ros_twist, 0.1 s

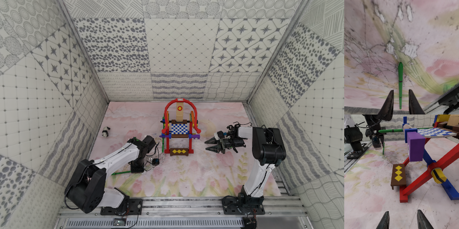R 295 -158 91, -1 98 -22, 100 0 -5, 38. L 176 253 58, -1 27 -96, -99 -15 -3, 21. Camera -118 57 881, 64 -1 -77, 0 -100 0

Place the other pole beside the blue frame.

right_twist: {linear: {x: 0.000, y: 0.000, z: 0.000}, angular: {x: 0.00, y: 0.00, z: 0.00}}
right_gripper: {position: 0.039}
left_twist: {linear: {x: -0.005, y: 0.016, z: -0.058}, angular: {x: 0.00, y: 0.00, z: 0.00}}
left_gripper: {position: 0.021}
